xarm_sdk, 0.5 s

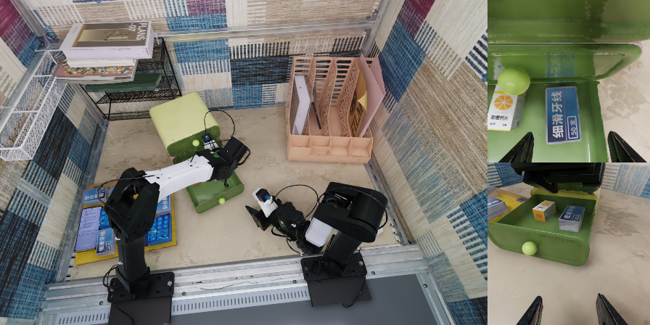R 224 -74 67, 73 60 -33, 64 -77 0, 49. L 381 44 106, 65 15 -75, 33 -94 9, 70. Camera -150 -21 901, 55 -3 -84, -10 -100 -2
right.set_servo_cartesian([224.0, -74.4, 67.2, 180.0, -71.0, 39.6])
right.set_gripper_position(464)
left.set_servo_cartesian([380.5, 44.4, 105.5, 172.9, -41.0, 24.0])
left.set_gripper_position(657)

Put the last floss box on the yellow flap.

right.set_servo_cartesian([223.8, -74.5, 67.2, 180.0, -71.0, 39.6])
right.set_gripper_position(466)
left.set_servo_cartesian([386.2, 49.6, 64.0, 169.3, -48.9, 24.3])
left.set_gripper_position(643)
